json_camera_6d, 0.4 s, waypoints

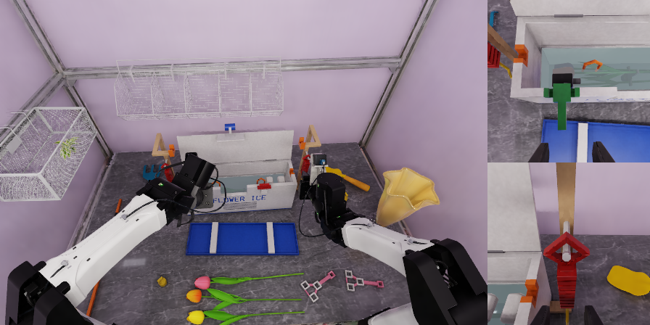R 211 38 810, -6 -50 86, 100 -6 4, 30. L -132 93 731, -1 6 100, 100 -5 2, 37. Camera 809, -1 -67 -74
{"right": {"position": [0.211, 0.038, 0.810], "rotation": [-0.029, -0.862, -0.506, 0.998, -0.055, 0.037], "gripper": 0.030}, "left": {"position": [-0.132, 0.093, 0.731], "rotation": [-0.055, -0.997, 0.060, 0.998, -0.054, 0.016], "gripper": 0.037}}

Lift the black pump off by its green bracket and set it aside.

{"right": {"position": [0.211, 0.038, 0.810], "rotation": [-0.028, -0.861, -0.507, 0.998, -0.055, 0.037], "gripper": 0.031}, "left": {"position": [-0.138, 0.109, 0.750], "rotation": [-0.059, -0.992, 0.113, 0.998, -0.056, 0.032], "gripper": 0.036}}
